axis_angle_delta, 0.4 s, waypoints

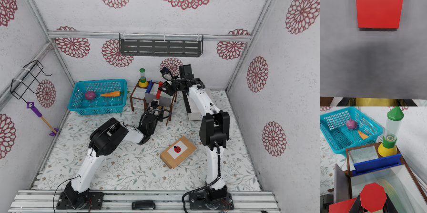R 537 -73 232, 43 74 -52, 87 -50 0, 23. L 496 -55 112, 96 -27 -2, -27 -96 2, 50. Camera -147 -51 881, 64 -1 -77, 0 -100 2

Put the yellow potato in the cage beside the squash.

right position: 0.0 0.0 0.0; rotation: 0.26 0.42 -0.87 0.1; gripper: 0.6
left position: 1.9 -0.5 -1.5; rotation: 0.74 0.67 -0.05 3.5; gripper: 6.8
